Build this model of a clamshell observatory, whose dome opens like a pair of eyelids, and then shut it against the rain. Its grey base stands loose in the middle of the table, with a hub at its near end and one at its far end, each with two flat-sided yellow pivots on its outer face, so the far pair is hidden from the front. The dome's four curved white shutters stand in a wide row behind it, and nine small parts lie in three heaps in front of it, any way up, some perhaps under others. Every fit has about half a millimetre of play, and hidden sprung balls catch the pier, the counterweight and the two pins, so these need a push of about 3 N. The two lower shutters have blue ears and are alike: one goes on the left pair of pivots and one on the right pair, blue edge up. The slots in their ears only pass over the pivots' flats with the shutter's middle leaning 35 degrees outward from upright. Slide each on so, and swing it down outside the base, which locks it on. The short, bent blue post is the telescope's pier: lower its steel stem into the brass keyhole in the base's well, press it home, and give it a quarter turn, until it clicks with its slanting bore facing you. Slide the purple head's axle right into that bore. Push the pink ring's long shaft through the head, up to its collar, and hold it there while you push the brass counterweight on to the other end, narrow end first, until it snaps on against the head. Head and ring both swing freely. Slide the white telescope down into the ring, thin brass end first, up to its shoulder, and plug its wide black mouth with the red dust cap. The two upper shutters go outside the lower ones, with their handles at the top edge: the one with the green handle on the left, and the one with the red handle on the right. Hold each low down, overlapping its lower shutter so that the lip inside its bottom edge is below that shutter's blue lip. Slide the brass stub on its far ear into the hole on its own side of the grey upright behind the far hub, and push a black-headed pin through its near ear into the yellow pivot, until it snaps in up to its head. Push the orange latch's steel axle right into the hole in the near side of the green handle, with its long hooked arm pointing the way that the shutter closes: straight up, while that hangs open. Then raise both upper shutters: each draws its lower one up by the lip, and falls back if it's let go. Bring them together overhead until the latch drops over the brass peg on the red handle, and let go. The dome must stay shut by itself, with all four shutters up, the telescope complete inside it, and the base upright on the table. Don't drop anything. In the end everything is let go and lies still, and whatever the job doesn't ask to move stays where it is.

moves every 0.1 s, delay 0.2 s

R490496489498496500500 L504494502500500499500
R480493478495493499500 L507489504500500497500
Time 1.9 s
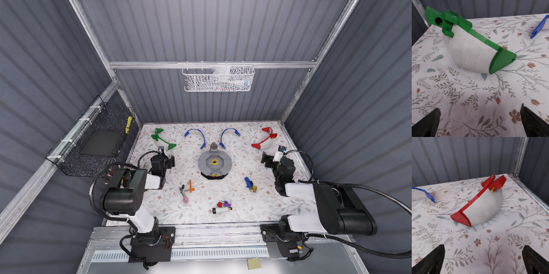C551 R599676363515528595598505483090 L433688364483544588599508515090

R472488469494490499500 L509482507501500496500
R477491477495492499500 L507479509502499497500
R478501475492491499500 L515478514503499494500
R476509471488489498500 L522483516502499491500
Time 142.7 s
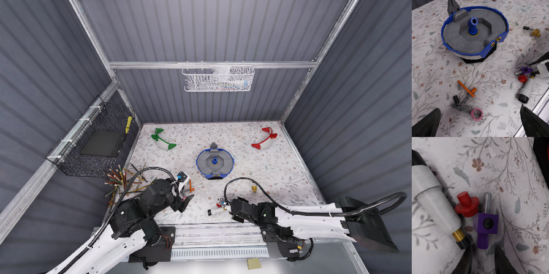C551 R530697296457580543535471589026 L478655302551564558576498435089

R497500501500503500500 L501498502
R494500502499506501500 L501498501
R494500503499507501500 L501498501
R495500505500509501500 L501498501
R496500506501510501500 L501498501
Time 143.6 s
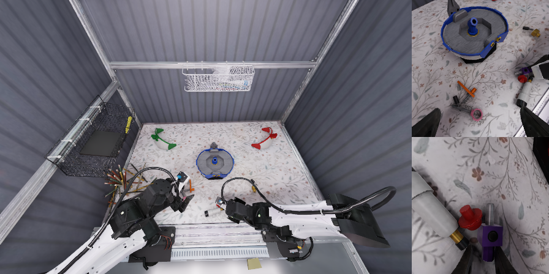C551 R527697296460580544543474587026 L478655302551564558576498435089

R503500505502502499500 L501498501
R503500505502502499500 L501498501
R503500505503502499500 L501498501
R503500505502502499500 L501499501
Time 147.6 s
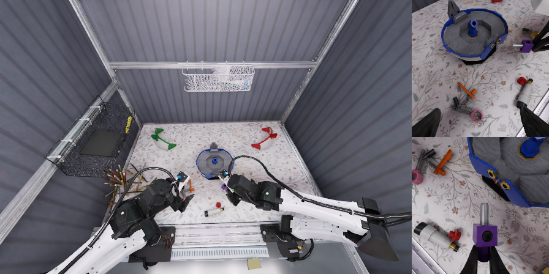C551 R526672308461582542573500568014 L478655302552563558576499435089

R492483507481517514490
R491482507481516514490
R490482508481516515490
R489483509481516515490
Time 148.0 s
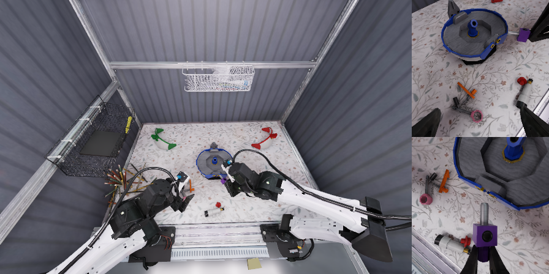C551 R525666313459583537584519551014 L478655302552563558576499435089

R489485508481516516490
R489485508481516516490
R488486509481515516490
R487485510481515516490
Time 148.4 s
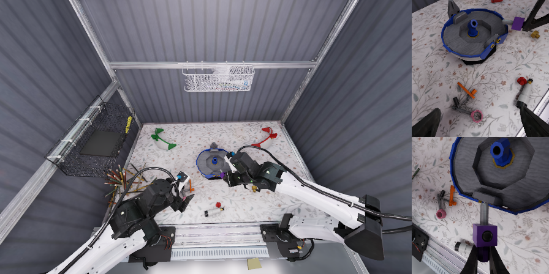C551 R523662318455583532588536531014 L478655302552563558576499435089

R487487511481514517490
R487488510481514517490
R486489511481514517490
R484489512481513518490
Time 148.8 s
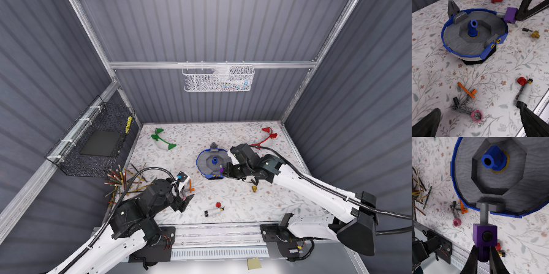C551 R522659322450582526586550507014 L478655302552563558576499435089

R483489514482513519490
R483489515482513519490
R482490516482512520490
R481490517482512520490
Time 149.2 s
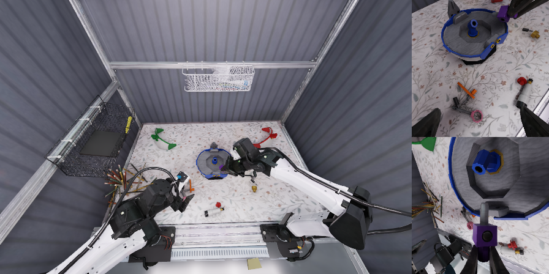C551 R521660326444581520579559482014 L478655302552563558576499435089

R482492516483511520490
R482492514484509519490
R483491512488506517490
R485494509490504514490
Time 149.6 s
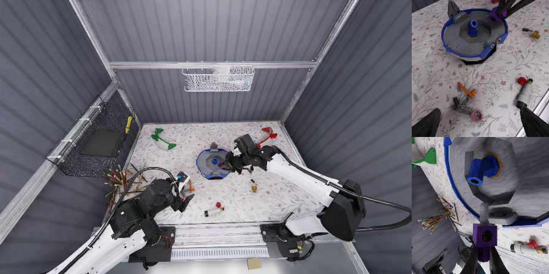C551 R518661331437576515566563459014 L478655302552563558576499435089

R487495507491503513490
R488496506492502512490
R489498506492502511490
R490500506492501510490
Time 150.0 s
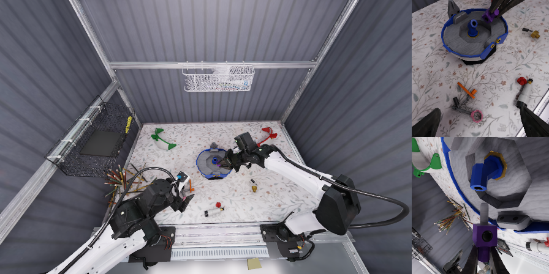C551 R516661335431571512556564447014 L478655302552563558576499435089

R491500504494500509490
R493498501496499508490
R493496499498498506490
R494497497499498505490
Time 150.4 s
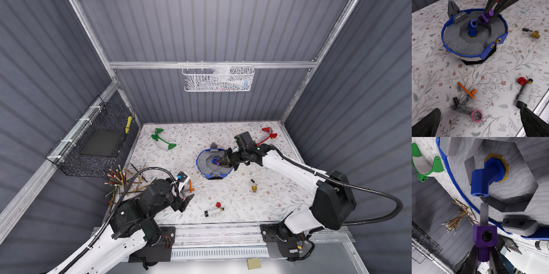C551 R515662337428568511551563441014 L478655302552563558576499435089

R495498497499498505490
R495498497500498504490
R495498497500497504490
R496499496499497504490
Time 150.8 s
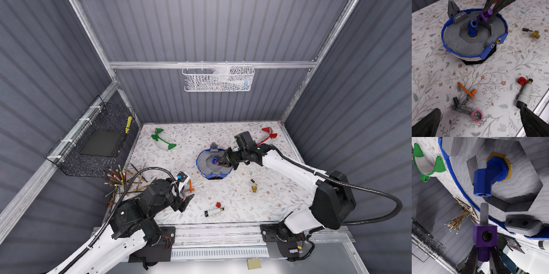C551 R514662337427567511549563440014 L478655302552563558576499435089

R496499496500497504490
R496499496499497504490
R496499496499497504490
R496499496499497504490
R496499496499497504490
R496499496500497504490
R497500497500498503490
R498501498
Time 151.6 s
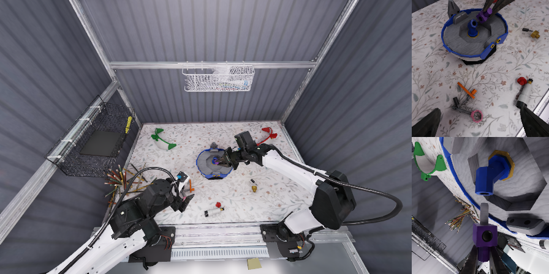C551 R514661337426566510549564440014 L478655302552563558576499435089

R499501498
R499501498
R499501498
R499501498
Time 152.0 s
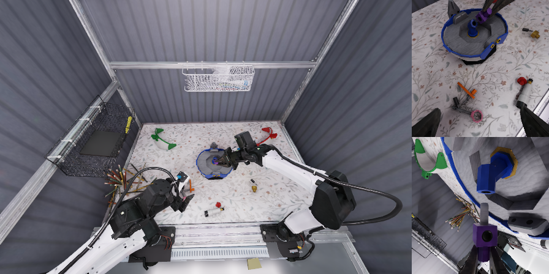C551 R513661337425565510548564441014 L478655302552563558576499435089

R499501498
R499501498
R499501498
R499501498
R499501498
R500501498
R498503500499501500490
R497504501499504500490
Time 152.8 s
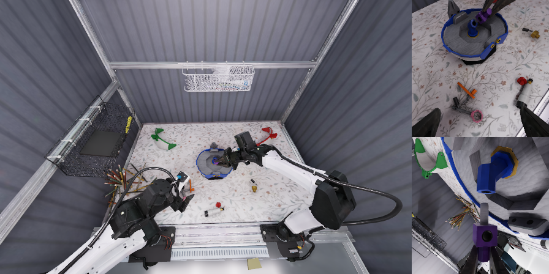C551 R513661337424565510548565441014 L478655302552563558576499435089

R496504503500506500490
R496506505500507500490
R496504505501505499490
R497501505502504500490
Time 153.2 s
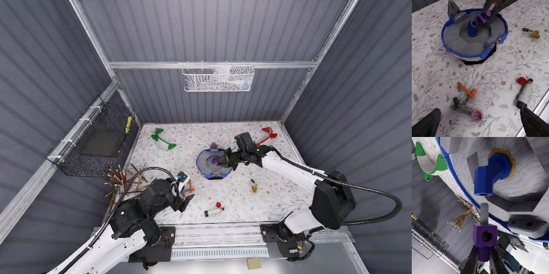C551 R513662337424565511545564438014 L478655302552563558576499435089

R498501505502502499490
R499503504
R499504504
R499505505
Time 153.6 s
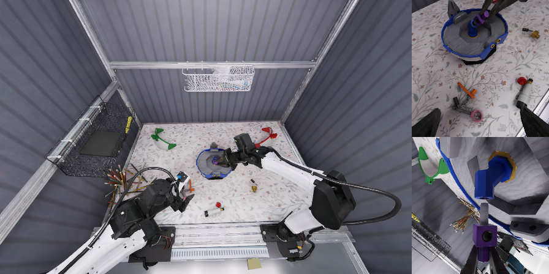C551 R512663338424564513543564436014 L478655302552563558576499435089

R499504504
R499502504
R500501504503501499490
R500501504
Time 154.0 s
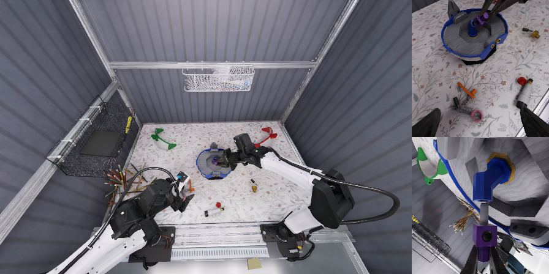C551 R512664338424564513543564436014 L478655302552563558576499435089

R500501503
R500502503
R500502502
R501503502
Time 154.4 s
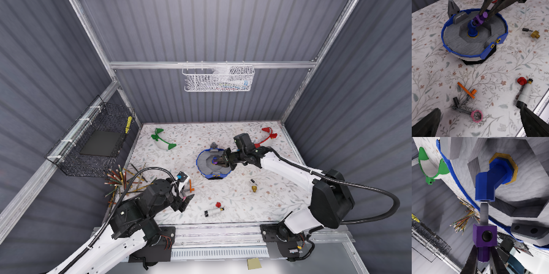C551 R512663339424564513543564437014 L478655302552563558576499435089

R501503502
R501503502
R501502502
R501502502
R500502502
R500502501
hold
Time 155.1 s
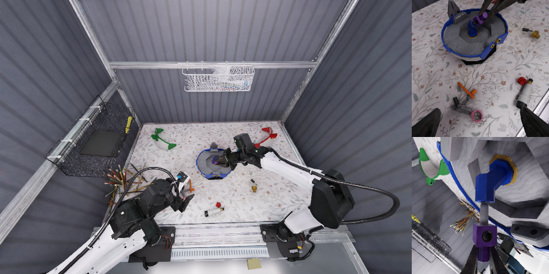C551 R512663339424564514543564437014 L478655302552563558576499435089

hold
hold
hold
hold
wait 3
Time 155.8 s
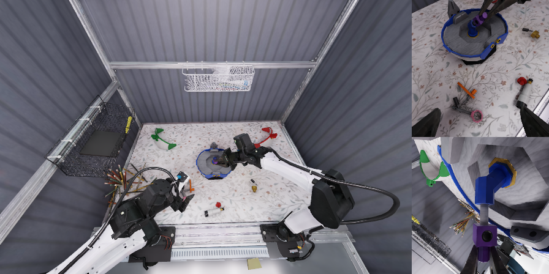C551 R512664339425564515543565437014 L478655302552563558576499435089

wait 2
R500502502
R501504503499500499490
R502506505
R502507505
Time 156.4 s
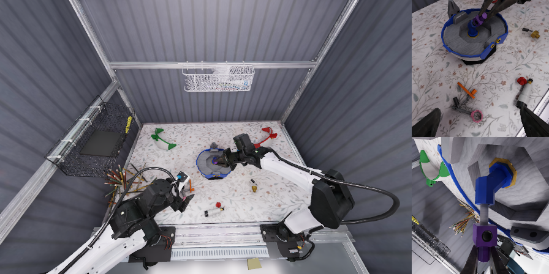C551 R512664339425565515543565437014 L478655302552563558576499435089

R502506506
R502507506
R502507507
R501507507
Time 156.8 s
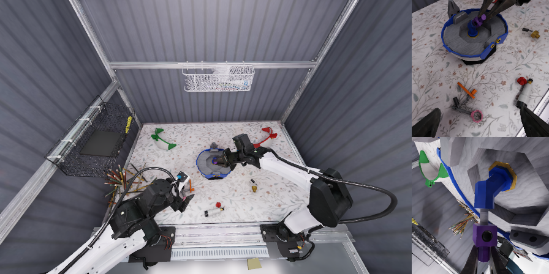C551 R512665340426565515544565438014 L478655302552563558576499435089

R501507506
R501506506
R501506506
R501506506
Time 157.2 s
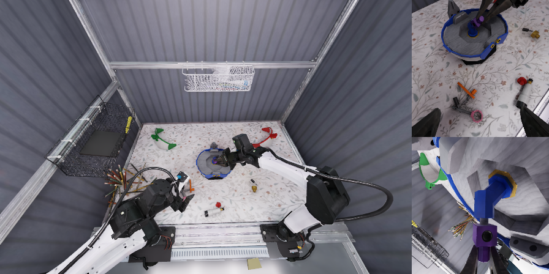C551 R512667342426565516544565438014 L478655302552563558576499435089

R502505504497497499490
R503503503497495499490
R504503502497493499490
R504504502498492499490
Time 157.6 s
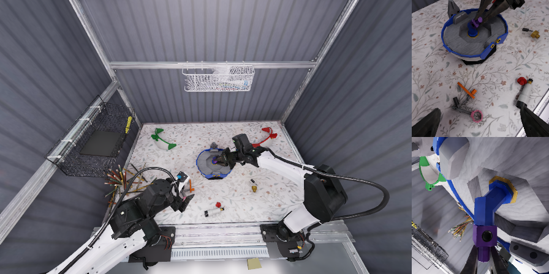C551 R512668343426565515545565439014 L478655302552563558576499435089

R504504501498493499490
R503504501498496499490
R502504501498498499490
R502504502
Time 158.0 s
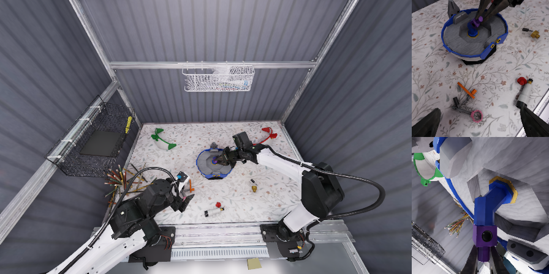C551 R513668343425565510548565442014 L478655302552563558576499435089

R502503502497499499490
R502503502497499499490
R502503502497499499490
R502503502
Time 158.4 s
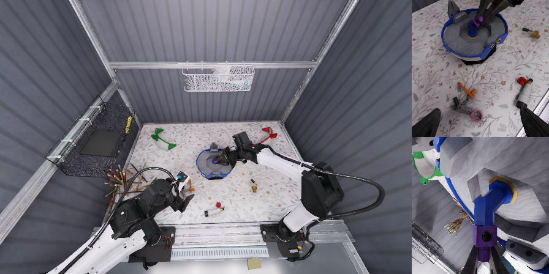C551 R513668343425565510549565442014 L478655302552563558576499435089

R502503502
R502503502
R502503502
R502503502
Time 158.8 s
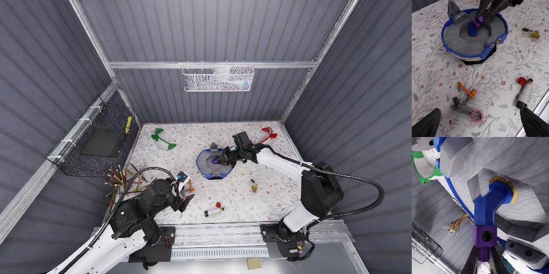C551 R513668343425565510550565443014 L478655302552563558576499435089

R501504501
R501504501
R501504501
R501504501
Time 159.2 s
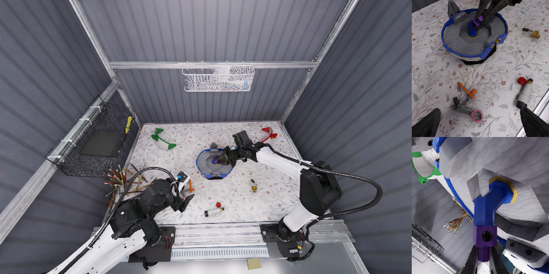C551 R513668343425565508550564442014 L478655302552563558576499435089

R499495500501500501490
R498487500502499504490
R498487500501499504514
R498487500501499503514
R498487500502499503512
R498487500502499503500
R498488500502499503500
R498488500501500503500
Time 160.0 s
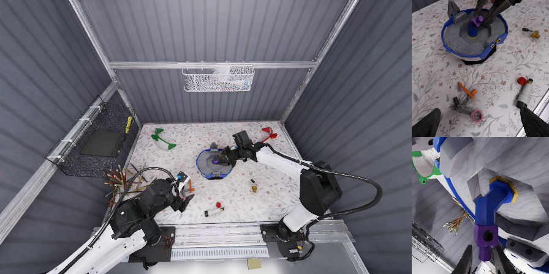C551 R513668343424565507550564442026 L478655302552563558576499435089

R498488500501500503500
R498488500501500503500
R498488500501500503500
R498488500501500503500
R498491500
R499494500500500502500
R500497500
R500498500500500500500
R501501500
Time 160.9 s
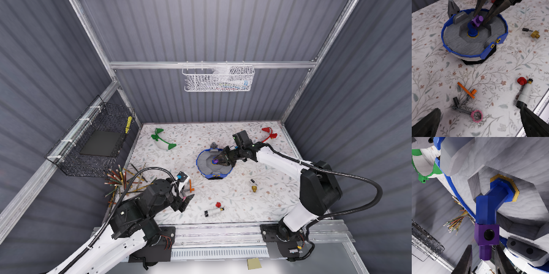C551 R513668343424565507550565442026 L478655302552563558576499435089

R501503500
R506498499500501499500 L493487495
R511493497 L486475490500499500500
R515489496 L482464486
R518484493501500498500 L480458483501499500500
R519480491503499498500 L478463481
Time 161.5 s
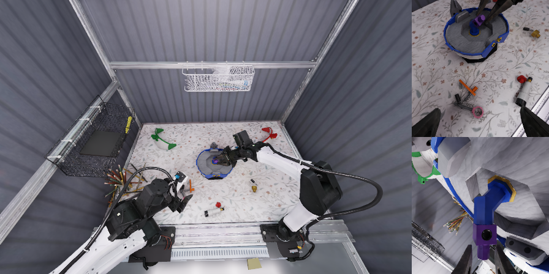C551 R514668343425565507550563441026 L476651301551563559577498436089

R519480489503498498500 L477469480498499503500
R526484486505498493500 L482482485498499503500
R533488482506497488500 L490494490498500503500
R539495478507496482500 L494502494498501503500
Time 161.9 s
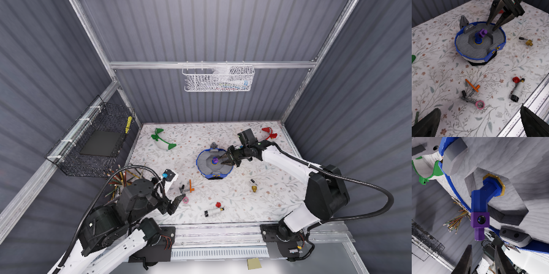C551 R519664342426567507551563441026 L470638296551560561578498437089

R544501477508496477500 L497501497
R546510476508494475517 L498498498
R549515476507493473517 L500497498
R550521476505492472509 L500497498
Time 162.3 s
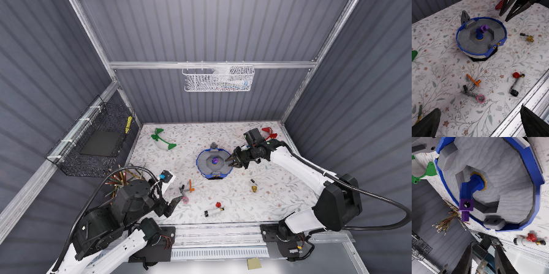C551 R529662336435576509561559447030 L468638295549563560578498438089

R551525474504491472500 L500496499
R551530473502489472500 L500496499
R551533471501488472500 L500496499
R550535471500487472500 L500496499
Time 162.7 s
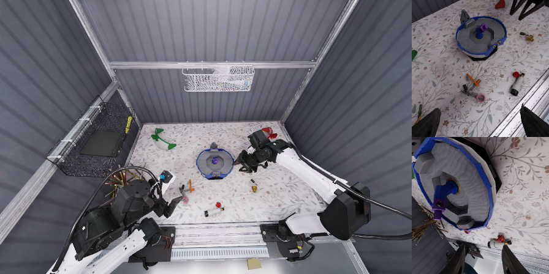C551 R541665332453587511577547456042 L468638294549564560578498438089

R549536471499486473500 L500496499
R539527478499490479500 L500496499
R537526480499490481500 L500496499
R534524482499490482500 L500496499
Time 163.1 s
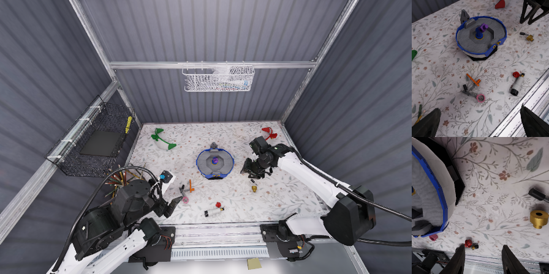C551 R552673325472596507590529467042 L468638294549564560578498438089

R534525480498490482500 L500496499
R531523482497491484500 L500496499
R528520484497493486500 L500496499
R525517485498494487500 L500496499
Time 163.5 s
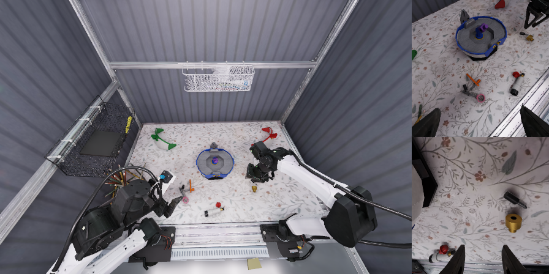C551 R559679322484599505596517476042 L468638294549564560578498438089

R522516486498495489500 L500496499
R519514487498495490500 L500496499
R517512488498496491500 L501496500
R517511489498496492500 L501498500
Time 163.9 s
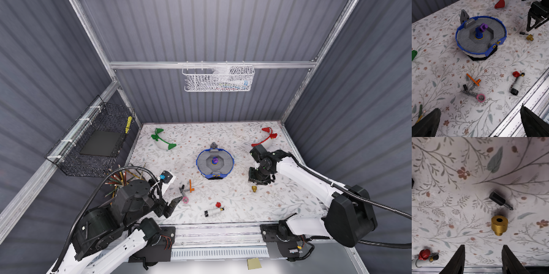C551 R564683320492600503598509481042 L468638294549564560578499437089

R517512488498497492500
R516512488498497492500
R515509489498498493500
R513507491498499494500
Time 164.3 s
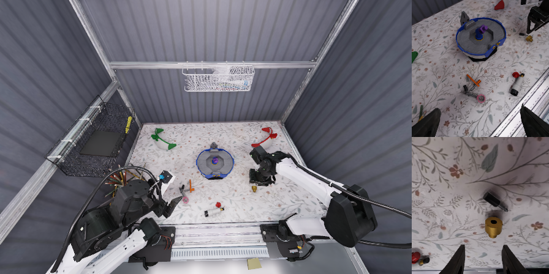C551 R566685319495600503599505484042 L468637294549563560578499437089

R511506491498499494500
R511505491498500495500
R511505490498500495500
R511505490498500495500
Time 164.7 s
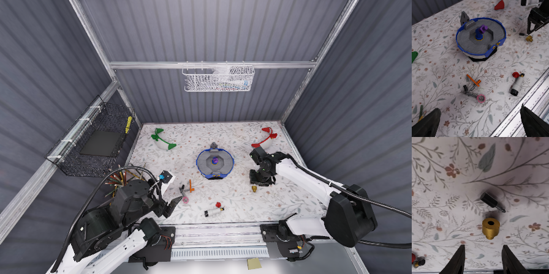C551 R566685319496600503599504486042 L468637294549563560578499437089

R511505490498500495500
R511506490498500495500
R511505490498500495500
R511505490498500495500
R510505490498500495500
R510505490498500495500
R511505490498500495500
R511505490498500495500
R510505490498500495500
R510505490498500495500
R510505490498500495500
R511505490498500495500
R511505490498500495500
R509504491498500496500
R508503492498500496500
R507504492498500496500
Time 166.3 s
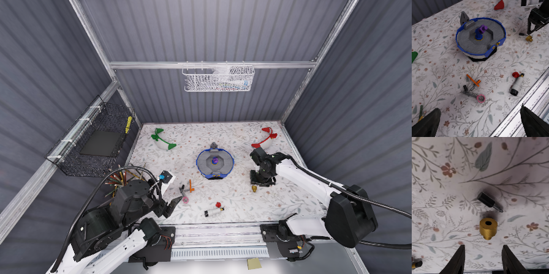C551 R567686318498600503599503486042 L468637294550563560578499437089

R507504492498500497500
R507504492498500497500
R507503492498500497500
R507503492498500497500
R506503493498500497500
R509504490497499496500
R511505488496499494500
R511505488496499494500
R511505488497500495500
R509504490497500496500
R508504491497500497500
R506502493498500497500
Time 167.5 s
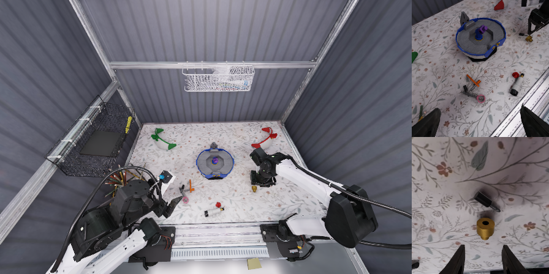C551 R568686318499600503599501486042 L468637294550563560578499437089

R505502494
R504511496498500498500
R503518498499500499500
R503520498
R503522497
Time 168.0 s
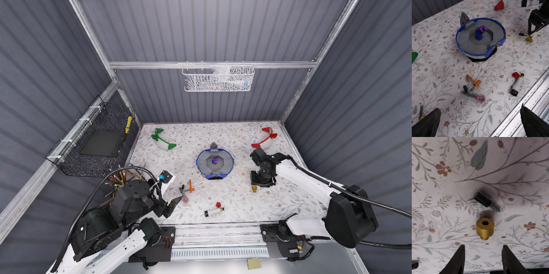C551 R568687318499600503599501486042 L468637294550563560578499437089

R503520498
R503518497
R504517496497501498500
R504516495497501498500
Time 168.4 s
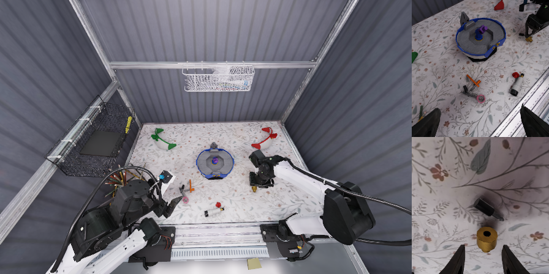C551 R568692319499600504599502486042 L468637294550563560578499437090

R505515494497501498500
R505515493497501498500
R505515493497501498500
R505514493497501498500
